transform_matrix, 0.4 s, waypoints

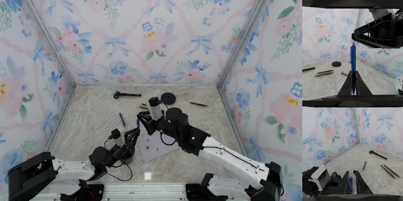R 241 16 334, 55 80 -22, 77 -59 -22, 17. L 214 35 246, 69 -68 24, -72 -66 19, 9. Camera -126 -18 888, 63 -1 -78, -1 -100 1
right matrix: 0.308 0.773 0.555 0.241 0.047 -0.595 0.802 0.016 0.950 -0.221 -0.220 0.334; gripper: 0.017
left matrix: -0.025 -0.722 0.691 0.214 0.306 -0.664 -0.683 0.035 0.952 0.195 0.237 0.246; gripper: 0.009

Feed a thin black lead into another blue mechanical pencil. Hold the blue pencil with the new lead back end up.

right matrix: 0.480 0.650 0.589 0.218 0.088 -0.704 0.705 -0.031 0.873 -0.286 -0.395 0.330; gripper: 0.018
left matrix: -0.019 -0.717 0.697 0.215 0.299 -0.669 -0.680 0.035 0.954 0.195 0.227 0.244; gripper: 0.000
